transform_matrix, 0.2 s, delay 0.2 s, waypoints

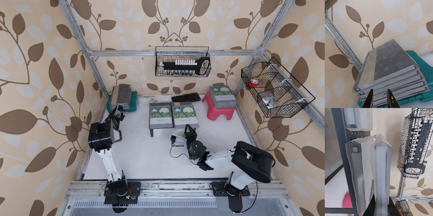R 308 -77 178, 100 7 0, 0 4 100, 12. L 497 406 139, 100 8 2, 8 -86 -50, 19. Camera -120 71 887, 63 1 -77, 0 -100 -1
right matrix: -0.074 0.001 0.997 0.308 0.997 0.039 0.074 -0.077 -0.038 0.999 -0.004 0.178; gripper: 0.012
left matrix: 0.022 0.082 0.996 0.497 -0.504 -0.860 0.082 0.406 0.864 -0.504 0.023 0.139; gripper: 0.019

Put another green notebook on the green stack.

right matrix: -0.073 -0.029 0.997 0.310 0.997 -0.003 0.073 -0.074 0.001 1.000 0.029 0.193; gripper: 0.000
left matrix: 0.028 0.080 0.996 0.497 -0.503 -0.860 0.083 0.406 0.864 -0.503 0.016 0.141; gripper: 0.018
